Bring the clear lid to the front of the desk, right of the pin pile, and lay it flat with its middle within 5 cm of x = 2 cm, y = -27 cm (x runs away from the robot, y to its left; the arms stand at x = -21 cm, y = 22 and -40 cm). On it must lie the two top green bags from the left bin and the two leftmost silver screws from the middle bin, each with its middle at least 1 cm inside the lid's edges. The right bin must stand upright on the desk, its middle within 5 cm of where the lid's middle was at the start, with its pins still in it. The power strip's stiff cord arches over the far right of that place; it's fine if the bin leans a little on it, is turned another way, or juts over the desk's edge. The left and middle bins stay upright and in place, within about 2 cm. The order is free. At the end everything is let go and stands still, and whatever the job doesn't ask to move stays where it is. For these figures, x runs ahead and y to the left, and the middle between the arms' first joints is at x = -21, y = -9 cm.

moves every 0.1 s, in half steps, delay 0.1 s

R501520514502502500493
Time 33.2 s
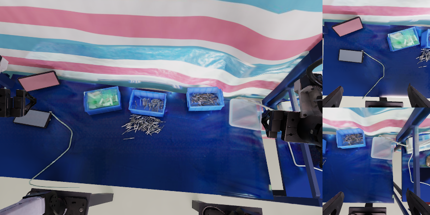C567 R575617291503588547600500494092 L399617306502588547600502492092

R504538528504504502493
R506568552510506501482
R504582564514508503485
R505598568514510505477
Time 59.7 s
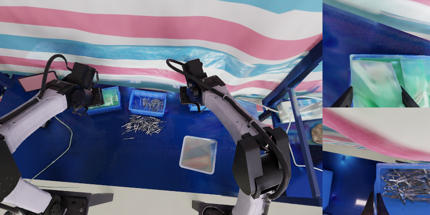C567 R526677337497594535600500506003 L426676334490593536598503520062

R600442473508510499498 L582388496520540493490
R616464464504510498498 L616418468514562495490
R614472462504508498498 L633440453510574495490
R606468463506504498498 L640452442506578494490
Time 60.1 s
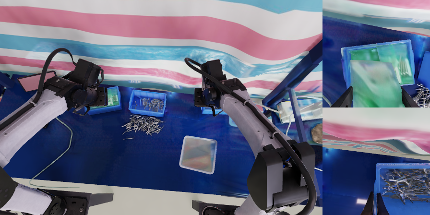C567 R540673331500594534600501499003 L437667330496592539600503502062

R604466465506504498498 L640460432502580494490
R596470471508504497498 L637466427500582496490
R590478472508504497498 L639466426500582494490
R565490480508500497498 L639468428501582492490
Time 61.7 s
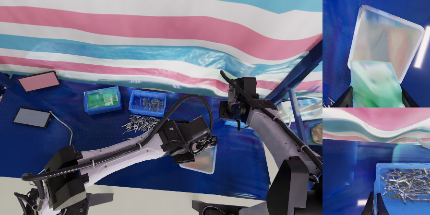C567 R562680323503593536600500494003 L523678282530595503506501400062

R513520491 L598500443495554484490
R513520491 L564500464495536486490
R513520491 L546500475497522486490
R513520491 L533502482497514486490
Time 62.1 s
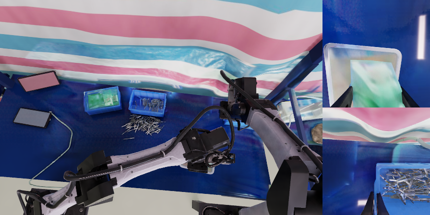C567 R562680323503593536600500494003 L535684275530595495484500401062

R513520491 L531504484497512486490
R513520491 L519516483495510490490
R513520491 L511528479494508494490
R513520491 L507520480492508497490
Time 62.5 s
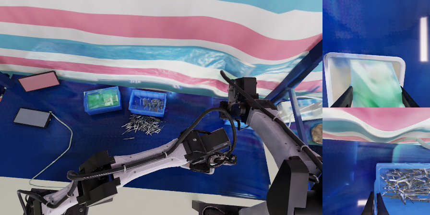C567 R562680323503593536600500494003 L538687275534594496482503402062

R513520491 L509506479492508497490
R513520491 L509498479494508496490
R513520491 L509498479494508496490
R513520491 L509498479494508496490
R513520491 L509498481494508496490
R513520491 L509498481494508496490
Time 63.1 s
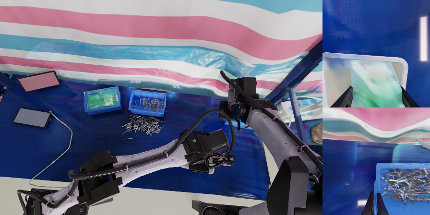C567 R562680323503593536600500494003 L538689275534594496482502402062

R513520491 L509498481494508496490
R513520491 L509498483494506496490
R513520491 L509498483496506496490
R513520491 L509498483496506496490
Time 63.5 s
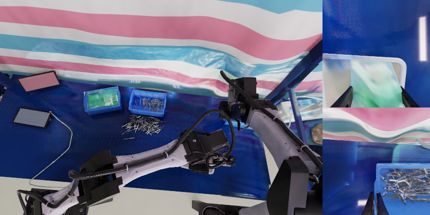C567 R562680323503593536600500494003 L538689275534594495481502402062

R513520491 L509498485496506496490
R513520491 L507498485496506496490
R513520489 L507498485496506496490
R513520491 L507498485496506496490
R513520491 L507498485496506496490
R513520491 L507498485496506496490
R513520489 L505498488496504498490
R513520491 L503498490
R513520489 L502498496
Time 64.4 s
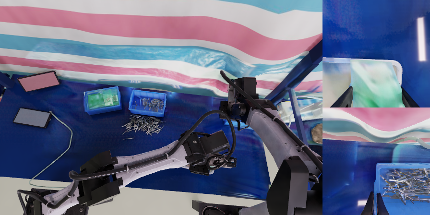C567 R562680323503593536600500494003 L539689273535593493479500402062

R513520489
R513520489
R513520489
R513520489
R513520489 L502496502
R513520489496500500523 L500496502500500500514
R513520489496500500523 L502496502500500500512
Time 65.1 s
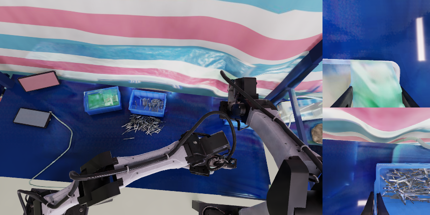C567 R563681323503593536600500494006 L539689272535593492479500402062

R513516491496500500515 L502496502500500498510
R510504497 L504494504
R510500499 L504494504
R510500499 L502494504
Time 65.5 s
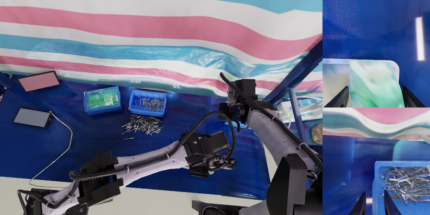C567 R563683322503594534600500494024 L539689272535593492479499402073

R510474499508500499500 L504472504502500494500
R510450501516500499500 L504450506503500490500
R510416503518500499500 L504418506505500488500
R509384507522500499500 L507388508505500486500
R517360485518500499516 L499362518505490486500
R524338472518500499516 L502342532509480479500
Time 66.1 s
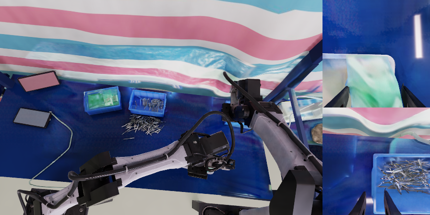C567 R563676319503594535600499494029 L536687271531595490478497402073

R533324452516498497523 L473354552509458479500
R532320444518498497516 L445378570509438483500
R532324438520496497510 L412410588507422491500
R532328434520496497500 L396436597506414496500
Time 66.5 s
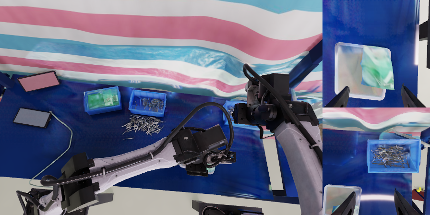C567 R568653308503594535600499493056 L532672274538593496493499400073

R531332432522496497496 L392450598504412498500
R529334430524494496495 L392448594504410498500
R524358438522494497495 L392444592506410496500
R517380451522494497500 L392442592508410495500
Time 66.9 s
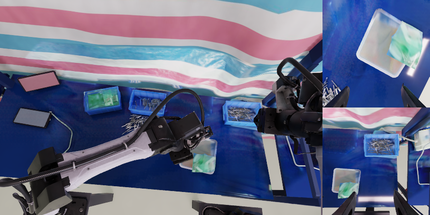C567 R573629295504592539600499492053 L515669286533594509533498406073

R508424473516494497500 L392444592508410495500
R503454488512494497500 L388450590508410497500
R500472494510494499500 L378458591508412497500
R500476494508496499500 L372460591510416497500
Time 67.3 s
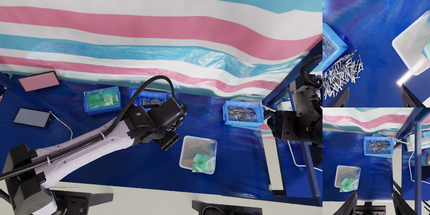C567 R575620291503590543600499494052 L499666298525595521568499427073

R500476494508498499500 L362464596512418497500
R500476494508500497500 L354464596512420499500
R500476494508500497500 L350470596512422499500
R502476494508500497500 L348474593512424499500
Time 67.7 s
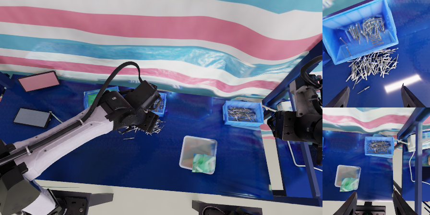C567 R575620291503590543600500495052 L479666312514595529591500458073

R502476494508500497500 L348476591512426499500
R500476494508500497500 L350476588512426501500
R500476494508500497500 L361480584512430501487
R502476494508500497500 L373488577512434503487
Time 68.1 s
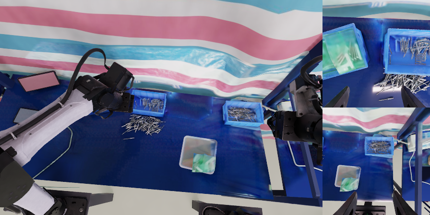C567 R575620291503590543600500495052 L456666326502595532600500494070

R502476494508500497500 L412508560510454503494
R502476494508500497500 L447526550510470503500
R500476494508500497500 L474516534510484503500
R502476494508500497500 L477506514506488506500
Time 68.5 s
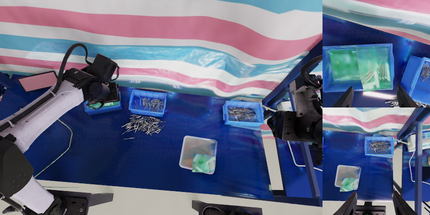C567 R575620291503590543600500495052 L445670334496594534599499514061

R500480494508500497500 L475496510504490506500
R500482494506500498500 L477492512506490506500
R500482494506500498500 L477492512506490506500
R502482494506500498500 L477492512506490506500
R500482494506500498500 L477492512506490506500
R500482494506500498500 L477492512506490506500
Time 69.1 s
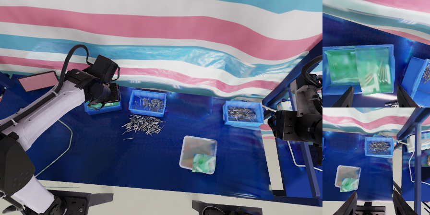C567 R575619291503590544600499495052 L445671335495594533599500515061

R500482494506500498500 L479494509506492504500
R502482494506500498500 L486494507504494502500
R502482494506500498500 L492496501
R500484494506500500500 L496494500
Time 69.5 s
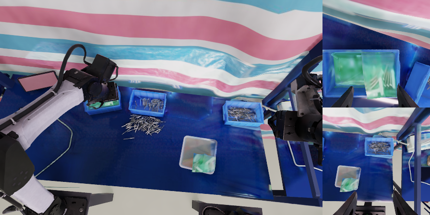C567 R575619291503590544600499495052 L443671336493593535598501518061

R500486494 L498494498
R500488494 L498494498
R500488496 L498494498
R500488496 L498494498
R500488496 L498494500
R500488496 L498494498
R500488496 L498494500
R500490496 L498494498
R500494496 L498494498
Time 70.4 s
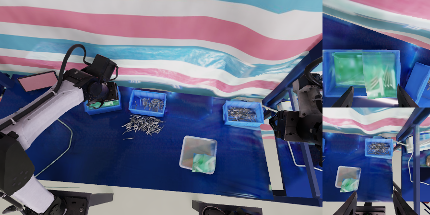C567 R575617291503589546600499495052 L442671336492593535598501519061

L498494498
L498494500
L498494498
L498494500
L500510506
L503524514502498502500
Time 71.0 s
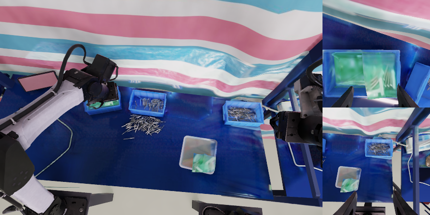C567 R575617290503589546600499495052 L442671336492593535598501519061

L503536516
L501548514
L500548506
L500542504
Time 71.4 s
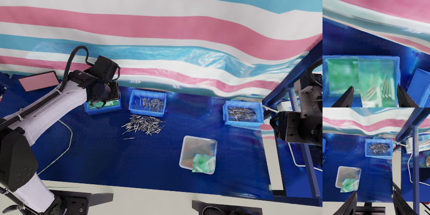C567 R575617290503589546600499495052 L443675339492593537598501519061

L498538502
L498538502
L498530500
L498520498
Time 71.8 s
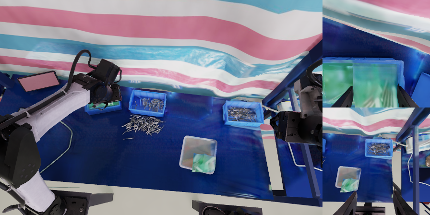C567 R575617290503588546600499495052 L443680339492593537598501520061

L500512500
L500510502
L498510500
L500510502
L500510500
L500510500
L500510500
L500510500
L500510500
L500508500
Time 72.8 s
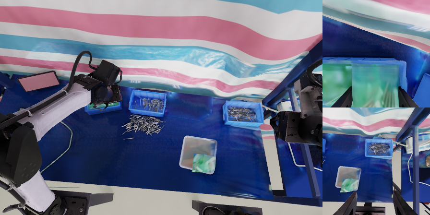C567 R575617290503588546600499495052 L443681339492593537598501520061

L500506500
hold
hold
hold
L500502500500500500460
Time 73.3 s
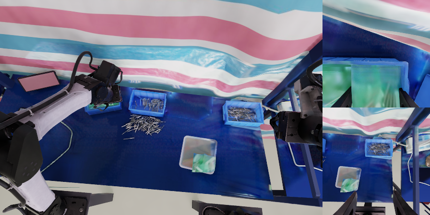C567 R575617290503588546600499495052 L443681339491593536598502520061

L500502500500500500460
L500502498498500500460
L500502498498500500460
L500502498498500500460
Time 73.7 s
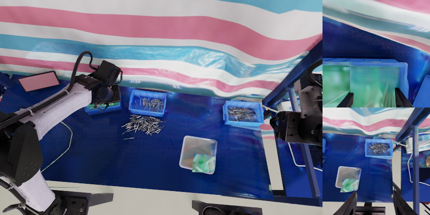C567 R575617290503588546600499495052 L443681340491593537598502520050

L500482500504500498490
L502462502508500495490
L502440504512500495490
L502420506516500493490
L509386507516500493490
L515362511516500493490
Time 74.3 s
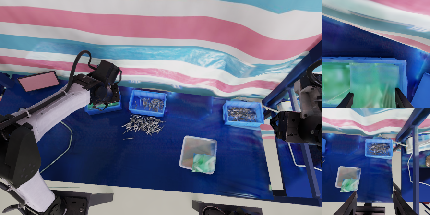C567 R575617290503588546600499495052 L443679338491593536598502520050

L553372506516522493490
L584392492518544493490
L612426466512566495490
L631444449506580496490
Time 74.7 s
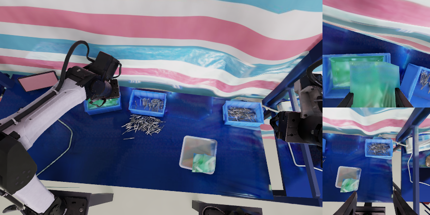C567 R575617290503588546600499495052 L448668337494592539599502511050

L636452443504586496490
L636454441504586494490
L636454441504588494490
L638456440504588494490
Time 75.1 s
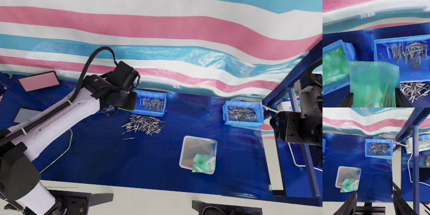C567 R575617290503588546600499495052 L466667328508593536596503472050

L638464440502588494490
L638480438498588496490
L642494432498588498490
L649496428500588494490
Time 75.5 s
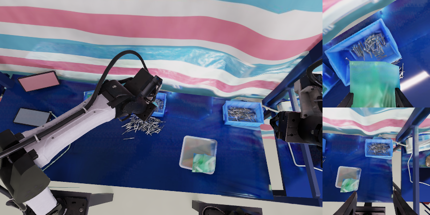C567 R575617290503588546600499495052 L485666319520594528576503435050

L657500421499588492490
L659502417499588492490
L659508415499588490490
L659512415499588490490
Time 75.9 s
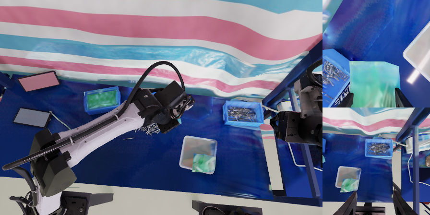C567 R575617290503588546600499495052 L508671308528595516543502410050

L656512413501588486490
L656512413503588482490
L631510423505578480490
L608508435504568478490
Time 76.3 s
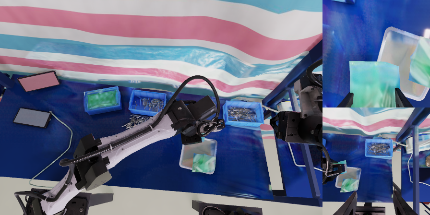C567 R575617290503588546600499495052 L531678296533594503504502400050

L569506453503546482490
L546504467501530484490
L533506478499518486490
L518518475495514492490
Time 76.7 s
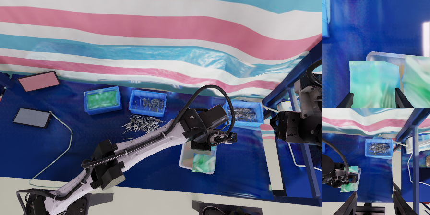C567 R575617290503588546600499495052 L541683292539592499485505401050

L510526471492512501490
L510528471492512503490
L514514475494510500490
L518496477496510494490
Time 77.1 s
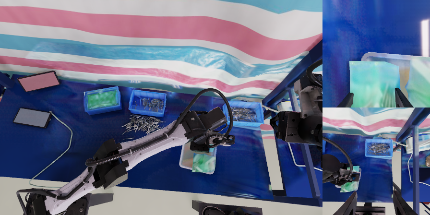C567 R575617290503588546600499495052 L541689292536593497483503401050

L516496477496510494490
L516496477496510494490
L516496477496510494490
L516496477496510494490
L516496477496510494490
L516496477496510494490
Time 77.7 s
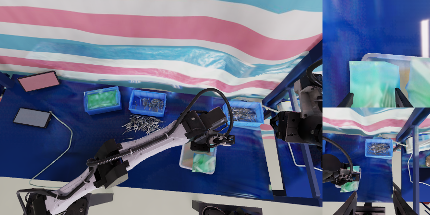C567 R575617290503588546600499495052 L541689292536593496483503401050

L515496479496508496490
L513496481498506496490
L507496487
L502496494
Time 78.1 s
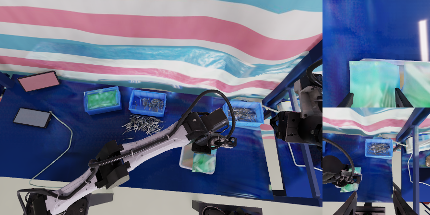C567 R575617290503588546600499495052 L543689289538592494480502402050

L500496498
L498496500
L498496502
L498496500
L498496500
L498496500
L496496500
L496496500
L496496500
L496496500
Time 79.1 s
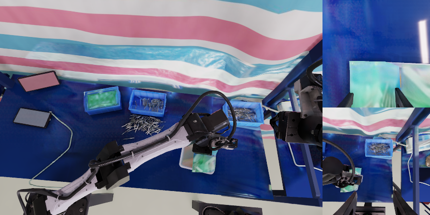C567 R575617290503588546600499495052 L543689289539592494479502402050

L496496500
L496496500
L496496500
L496496500498500500514
L496496500498500500513
L496496500498500500511
L496496502
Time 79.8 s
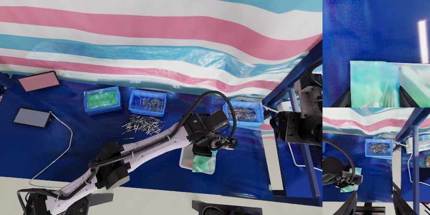C567 R575617290503589546600499495052 L543689289539592493479502402062

L496496502
L496496502
L496472504502498498500
L496450504504498494500
L498418504505498490500
L500388506509498483500
L495366514511492479500
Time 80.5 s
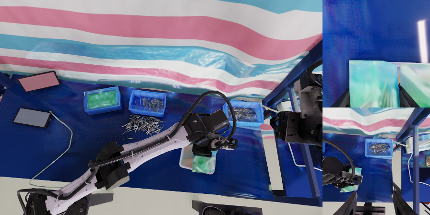C567 R575617290503589546600499495052 L543688288539592493479501402062

L489354521511484479500
L466378534506462494500
L447410546499440508500
L430436559499424512500
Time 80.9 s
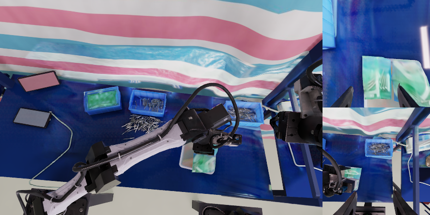C567 R575617290503589546600499495052 L541674288542591497485503401062

L431436577504414504500
L419436582508410501500
L413428580508408501500
L413430578510408501500
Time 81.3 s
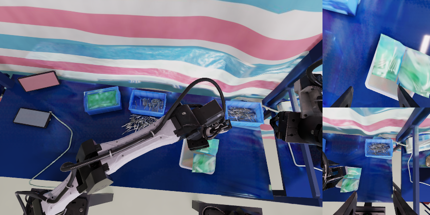C567 R575617290503589546600499495051 L531672295534594508521501402062

L411438576510406501500
L405448573508406503500
L403450573508406503500
L403450573510408503500
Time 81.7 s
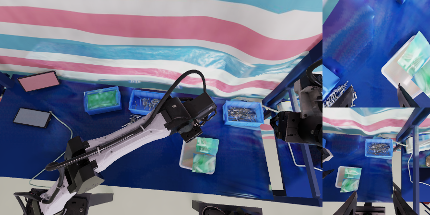C567 R575617290503589546600499495051 L520669304523595521558504419062

L405448573512410501500
L397444581516410499485
L390442588518410499485
L378446593520410499480
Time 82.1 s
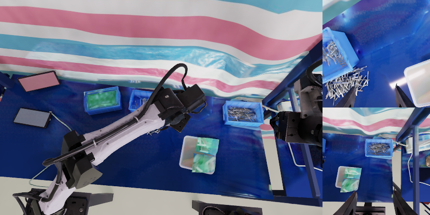C567 R575617290503589546600499495051 L507670312506596526585509448051

L374448593522410499486
L372452587520410501481
L367462581518412503487
L377470581520412503482
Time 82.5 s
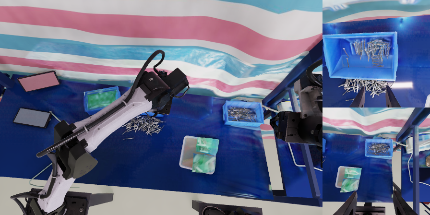C567 R575617290503589546600499495051 L489669324491596528598513488025

L387480582520414503487
L420504568518438503494
L451532551516462503500
L472524528512480505500
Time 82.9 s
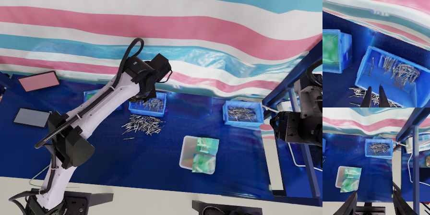C567 R575617290503589546600499495051 L475669335481594527596513524009

L473510510507488510500
L476498508507490508500
L476496508507492508500
L478496507507492508500
